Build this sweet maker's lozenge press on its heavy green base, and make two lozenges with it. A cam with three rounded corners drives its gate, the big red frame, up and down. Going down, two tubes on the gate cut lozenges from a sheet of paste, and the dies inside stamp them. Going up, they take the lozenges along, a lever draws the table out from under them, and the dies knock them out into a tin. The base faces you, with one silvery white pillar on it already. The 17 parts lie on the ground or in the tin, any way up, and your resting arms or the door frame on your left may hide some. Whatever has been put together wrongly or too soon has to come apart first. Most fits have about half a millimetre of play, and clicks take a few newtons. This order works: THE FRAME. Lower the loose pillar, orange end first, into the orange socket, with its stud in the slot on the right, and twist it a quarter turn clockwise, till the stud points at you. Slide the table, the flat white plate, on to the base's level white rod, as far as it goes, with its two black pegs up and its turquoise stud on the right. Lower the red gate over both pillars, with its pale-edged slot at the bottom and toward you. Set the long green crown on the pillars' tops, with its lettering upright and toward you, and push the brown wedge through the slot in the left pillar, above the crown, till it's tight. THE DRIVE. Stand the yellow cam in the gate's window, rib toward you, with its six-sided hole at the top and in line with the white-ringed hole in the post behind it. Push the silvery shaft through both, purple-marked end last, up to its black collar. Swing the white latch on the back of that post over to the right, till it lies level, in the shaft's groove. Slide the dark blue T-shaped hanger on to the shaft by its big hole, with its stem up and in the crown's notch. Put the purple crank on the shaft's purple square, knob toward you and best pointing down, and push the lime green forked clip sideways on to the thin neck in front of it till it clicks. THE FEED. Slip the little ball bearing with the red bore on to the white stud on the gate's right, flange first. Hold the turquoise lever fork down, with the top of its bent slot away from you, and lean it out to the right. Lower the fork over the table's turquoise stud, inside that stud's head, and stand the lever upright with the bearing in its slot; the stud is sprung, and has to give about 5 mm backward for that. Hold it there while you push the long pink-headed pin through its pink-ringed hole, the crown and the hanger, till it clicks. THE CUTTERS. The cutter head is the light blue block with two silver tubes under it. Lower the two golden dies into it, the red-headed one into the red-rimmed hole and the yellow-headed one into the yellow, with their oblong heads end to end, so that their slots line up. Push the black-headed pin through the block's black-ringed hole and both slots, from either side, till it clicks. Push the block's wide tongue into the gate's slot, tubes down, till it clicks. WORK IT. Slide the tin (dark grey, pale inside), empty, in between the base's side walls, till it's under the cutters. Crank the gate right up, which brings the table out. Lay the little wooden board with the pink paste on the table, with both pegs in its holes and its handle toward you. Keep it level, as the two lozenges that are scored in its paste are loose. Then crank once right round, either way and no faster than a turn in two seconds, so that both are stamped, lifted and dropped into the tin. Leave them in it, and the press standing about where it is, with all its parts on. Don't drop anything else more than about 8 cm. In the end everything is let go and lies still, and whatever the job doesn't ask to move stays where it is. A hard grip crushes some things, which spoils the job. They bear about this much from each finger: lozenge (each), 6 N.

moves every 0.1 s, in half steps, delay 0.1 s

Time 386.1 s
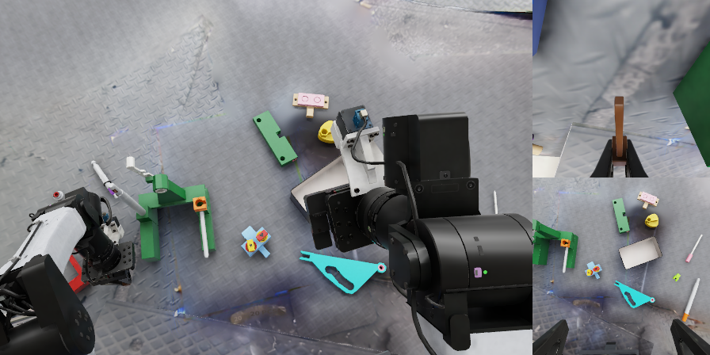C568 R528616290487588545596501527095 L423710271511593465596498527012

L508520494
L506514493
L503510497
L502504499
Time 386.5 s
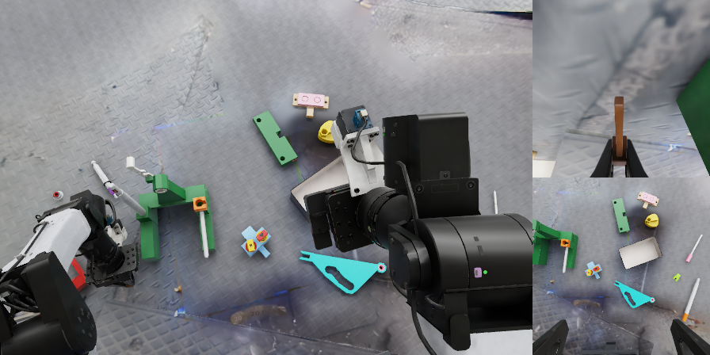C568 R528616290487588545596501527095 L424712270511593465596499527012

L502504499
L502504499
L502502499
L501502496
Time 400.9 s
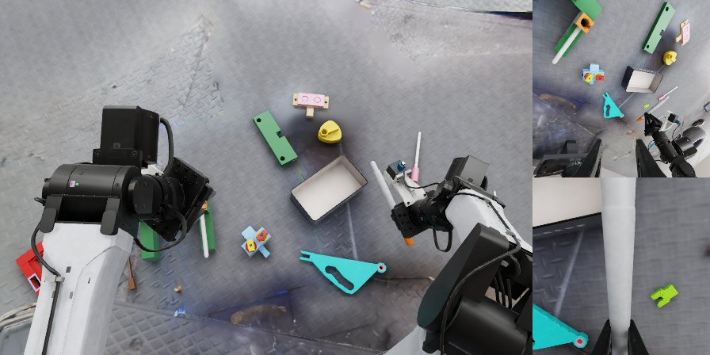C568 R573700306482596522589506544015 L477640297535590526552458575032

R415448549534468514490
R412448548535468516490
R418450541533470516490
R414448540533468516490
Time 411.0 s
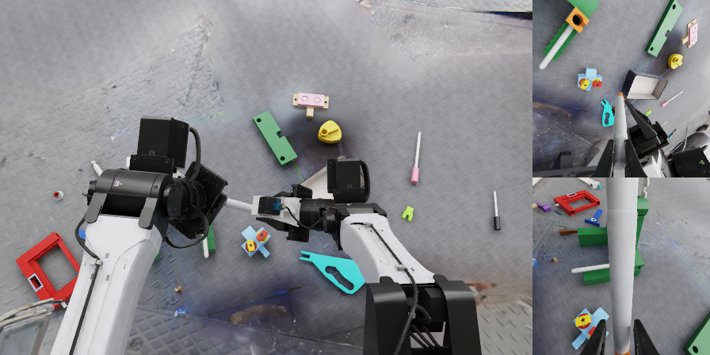C568 R498675302417552519512483598027 L482650300534591526552459575011

R555450482489506501500
R555444482477512502500
R544444484468516501500 L481508522508504509490
R535448481465518498500 L463520543516508517490
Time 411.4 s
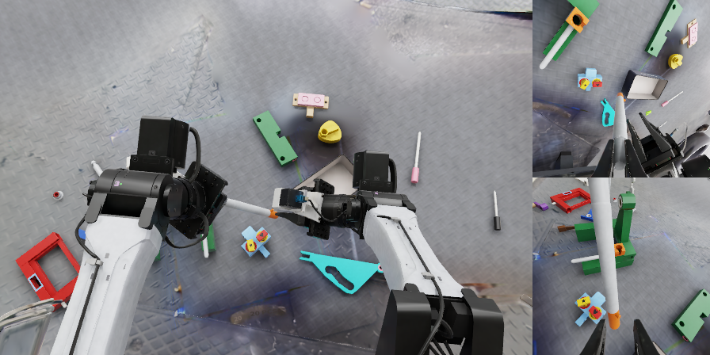C568 R508670304419554522517486598027 L482650300534591526552459575011

R525458478466518495500 L455528556521510523490
R523460479465520490500 L441538568523512529490
R525458484466524486500 L431544574524512534490
R525462486468524487500 L433540568522510533490
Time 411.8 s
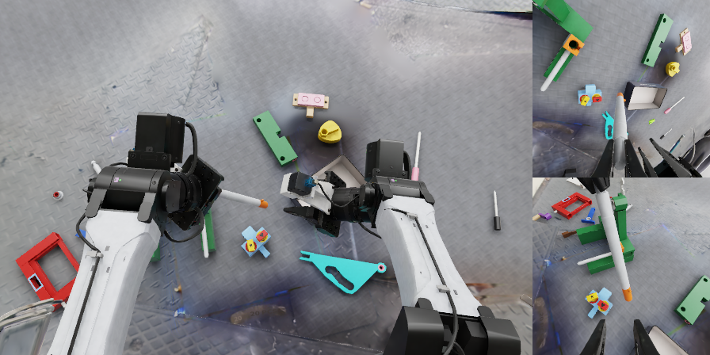C568 R511663303422559520524498597027 L478653306528591532559458569011

R523458486470528483500 L428534571523510536490
R521456485470530483500 L425528574524512538490
R518460487473528484500 L431524568524510534490
R518454487476530483500 L425516572525508536490
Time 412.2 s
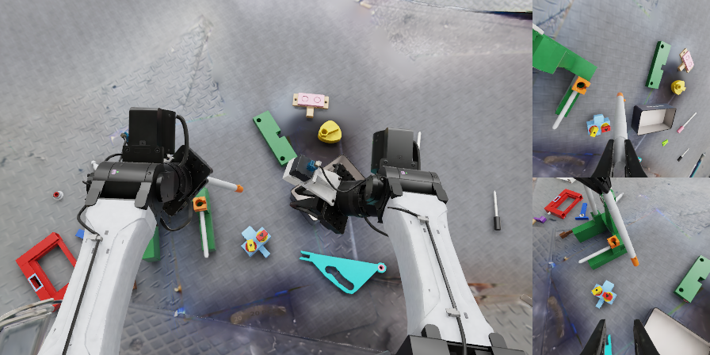C568 R514657304429567522535507593027 L469657314516590540568461562011

R517452484474532480500 L422508577528508539490
R513456483478528481500 L430506570526508534490
R515450484480532482500 L425504572525506536490
R518450480480536482500 L418498574526506541490
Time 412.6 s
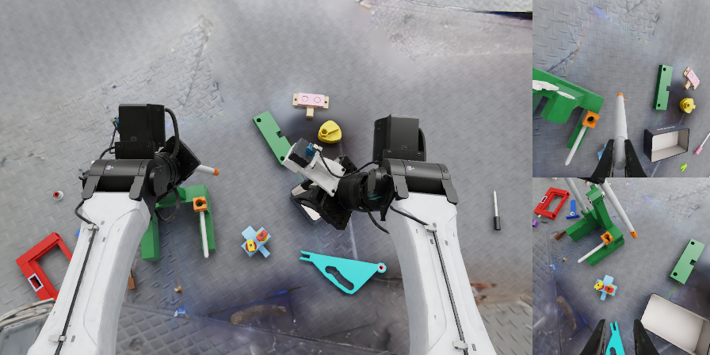C568 R516651304438574524547511588027 L460659322505587548576465555011

R518456482484534483500 L426496568525504536490
R518450480488536484500 L420488571526502541490
R519446478488540484500 L413482573527502543490
R518450482490536485500 L421482565524500538490
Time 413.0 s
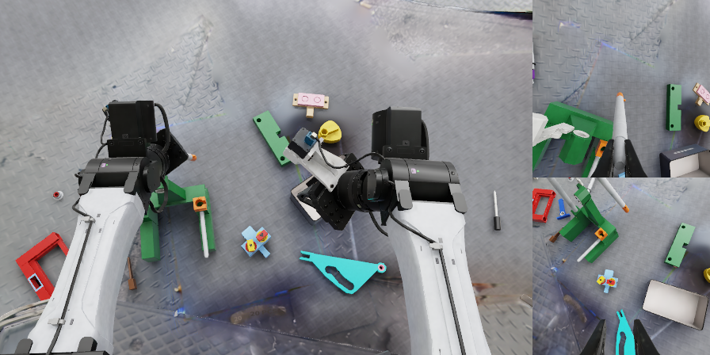C568 R517644302447581527560513579027 L451660329493583556582473550011

R520444481492538485500 L413480565523498542490
R523442477494540486500 L409476565525498544490
R521450477493536488500 L418474560522498540490
R524444474497540489500 L409472557521496543490
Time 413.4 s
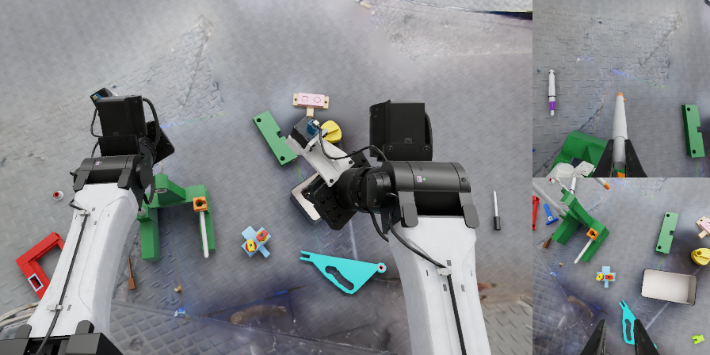C568 R519636300457585532572510569027 L441659335481576562586484548011

R525442470497542489500 L403470556522494546490
R525450472499538489500 L411470549520494541490
R528444468501540490500 L404470545518490545490
R531444465501544490500 L399468542518488547490
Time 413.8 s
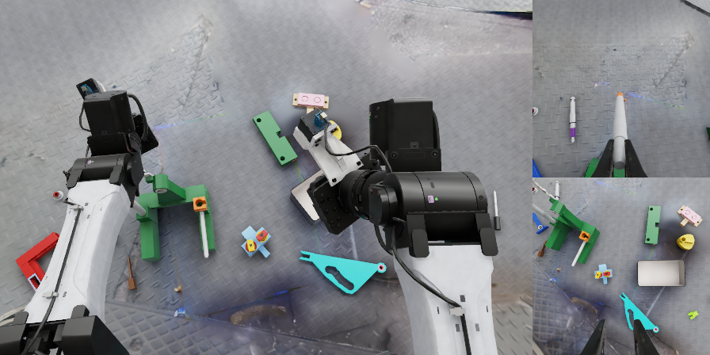C568 R521629298467587537582507556027 L430658340468568566588496548011

R530450469500540492500 L408468538517490542490
R531446463502542492500 L399466532515488544490
R537446457502544492500 L392464527514484546490
R535450458504540493500 L404464524513486543490
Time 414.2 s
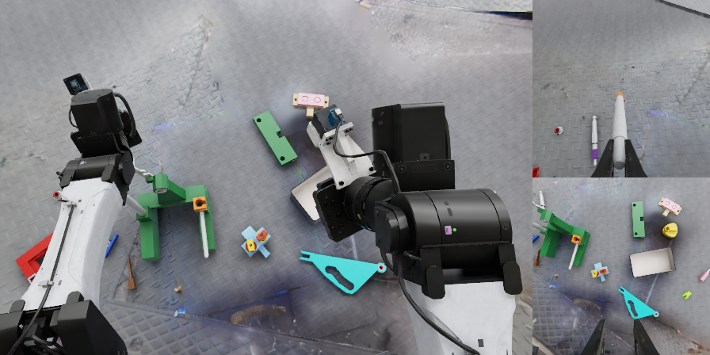C568 R523622294477588542591504541027 L419657343455559567586509550011

R528464468504528495500 L400470515511482543490
R520480481503518497500 L396476508507480541490
R515492490501512496500 L399480504506480539490
R512492495503510497500 L393494495500478537490
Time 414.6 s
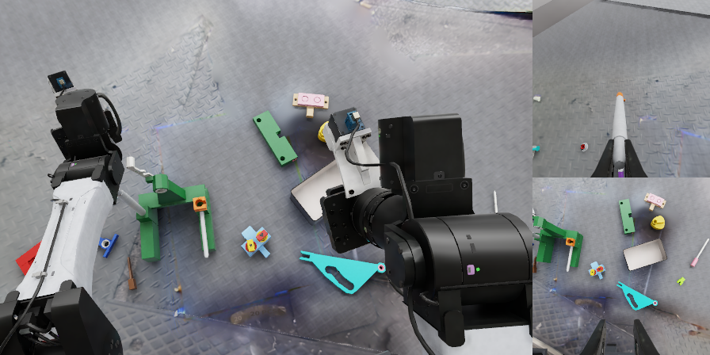C568 R526617290483588545595502531027 L406656344441550564580523555011

R509492496503508497500 L394500486496476536490
R509490496503506497500 L395504482496476536490
R507490496505504497500 L397510475493474533490
R505490497 L401516470491474531490
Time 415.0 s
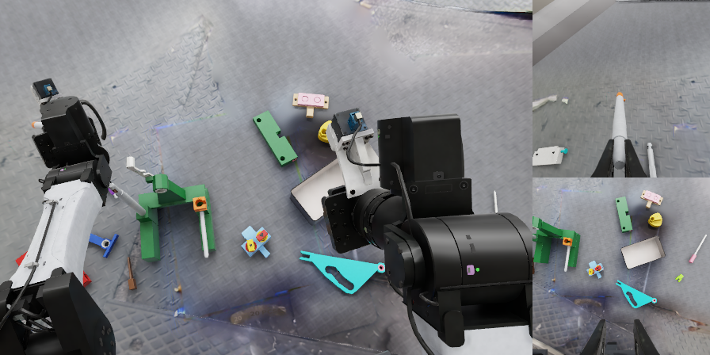C568 R527617290485588545596501529027 L393659341430544556571538560011

R502492499 L404524464488474528490
L428514475493480523490
L434522471490478520490
L435528465488478521490
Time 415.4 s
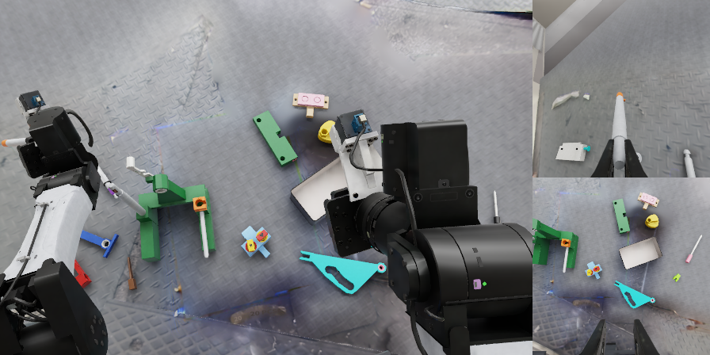C568 R527616289487588546596500528027 L381664336421541545561549562011

L427538456485474523490
L428552446483470522490
L434562440481466524490
L449558444481468522490
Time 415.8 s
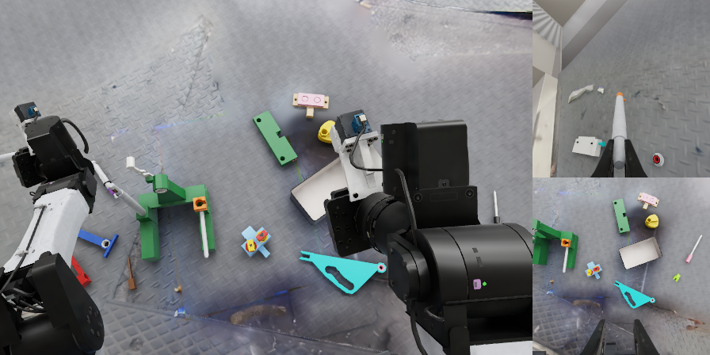C568 R527616289487588546596500528027 L372671329413538532549560563011

L463562440481466524490
L469564433479464523490
L473554436483468522490
L478556431481466522490
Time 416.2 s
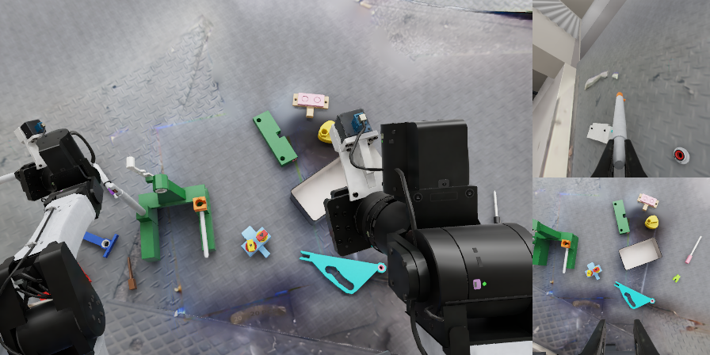C568 R527616289487587547596500528027 L369679323408534519538570561011

L482556426479464523490
L484546433483468522490
L494546434479470521490
L499540437478472519490
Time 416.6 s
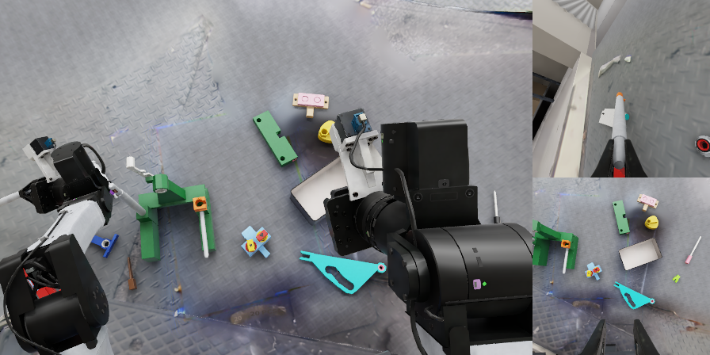C568 R527616289486587547596500528027 L368687315404527504525579557011

L504534443479474517490
L506530450481478515490
L497524460486482513490
L488520470491484510490
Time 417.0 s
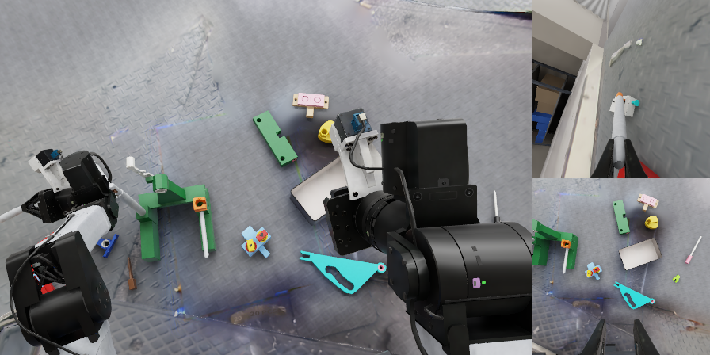C568 R527616289487587547596500528027 L368691309403522494516585551011

L484516477496486507490
L480514482498488506490
L480508484500488506490
L476510483498488506490
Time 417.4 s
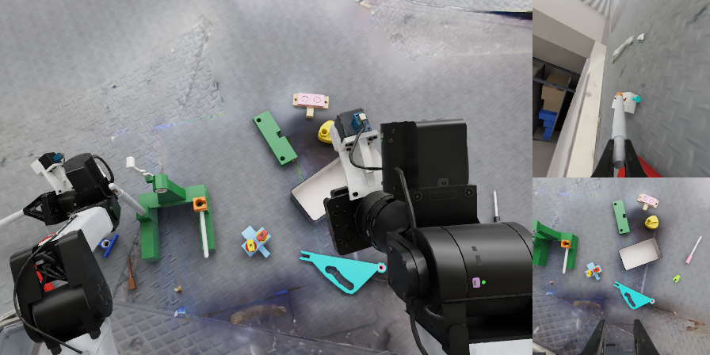C568 R527616289487587547596500528027 L368693308402520491514586549011

L474512480498488506490
L476514481496488505490
L483512480496490505490
L488510482496490505490
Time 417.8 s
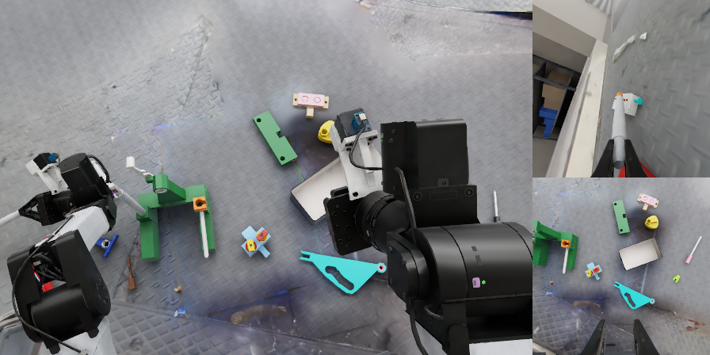C568 R527616289487587547596500528027 L365693308403520490512586550011

L490508483499490504490
L490508485499490504490
L490508485499492504490
L492508485499492504490
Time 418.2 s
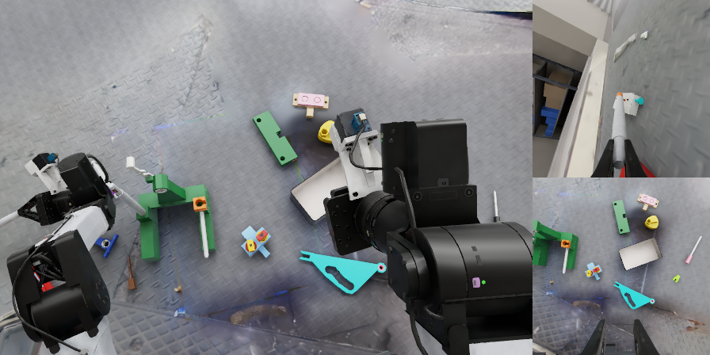C568 R527616289487587547596500528027 L365694308403519488511587549011

L495506488499494504490
L498502493
hold
L501494504
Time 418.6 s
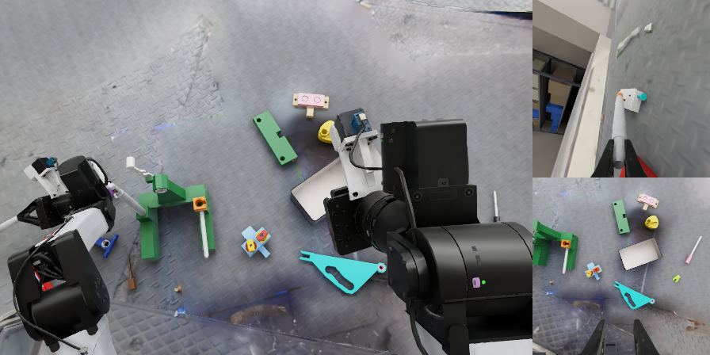C568 R527616289487587547596500528027 L364695305403518485509587548011

L501496504
L501498502
hold
hold
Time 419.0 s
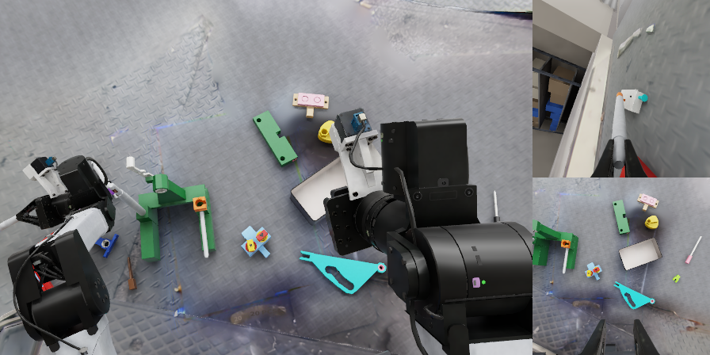C568 R527616289487587547596500528027 L364695305403517485508587549011

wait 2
L501506502
L499512502
L500518500
L498522499
L498524499
